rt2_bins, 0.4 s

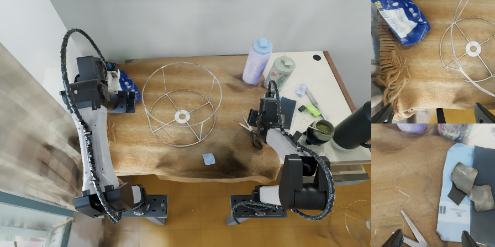R 358 -272 89, 66 -20 -72, -27 -96 1, 67. L 278 270 311, 49 -2 -87, -2 -100 0, 93. Camera -127 36 914, 48 2 -88, 1 -100 -2

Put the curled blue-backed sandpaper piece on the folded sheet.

0 99 163 134 129 131 155 69 128 128 128 128 128 128 0
